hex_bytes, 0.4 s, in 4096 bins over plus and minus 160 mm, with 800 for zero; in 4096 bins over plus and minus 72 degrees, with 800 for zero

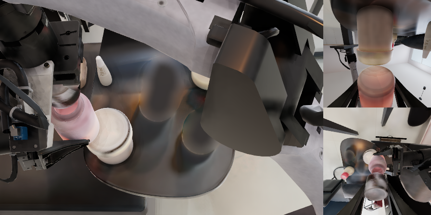R -154 476 249, 2 100 -1, -100 2 -5, 43. L -156 598 246, 96 18 23, -24 2 97, 62. Camera 1328, -4 91 41, 100 5 0

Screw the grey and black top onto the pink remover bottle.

8167E88307F97FB8038EF800800800800800800C44
